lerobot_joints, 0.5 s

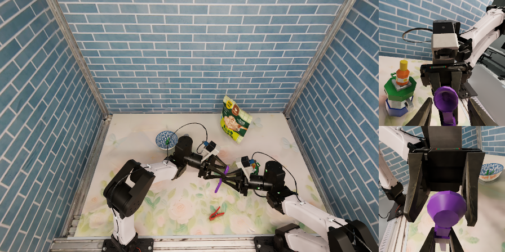R joints 17 64 18 27 -59 3, 217 -86 175, 22 96 -16, 91 -26 -33, 17. L joints -37 107 57 43 75 -12, 232 -78 210, -39 -92 -3, -88 36 32, 48. Camera -112 71 916, 63 -2 -77, -2 -100 1
{"right_j1.pos": 17.2, "right_j2.pos": 63.9, "right_j3.pos": 18.4, "right_j4.pos": 27.4, "right_j5.pos": -58.7, "right_j6.pos": 3.4, "right_grip.pos": 18, "left_j1.pos": -37.2, "left_j2.pos": 107.3, "left_j3.pos": 57.4, "left_j4.pos": 43.4, "left_j5.pos": 75.5, "left_j6.pos": -12.2, "left_grip.pos": 52}

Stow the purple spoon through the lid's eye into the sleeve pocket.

{"right_j1.pos": 17.2, "right_j2.pos": 63.9, "right_j3.pos": 18.4, "right_j4.pos": 27.4, "right_j5.pos": -58.7, "right_j6.pos": 3.4, "right_grip.pos": 2, "left_j1.pos": -29.6, "left_j2.pos": 99.5, "left_j3.pos": 62.6, "left_j4.pos": 27.6, "left_j5.pos": 83.4, "left_j6.pos": -8.4, "left_grip.pos": 54}
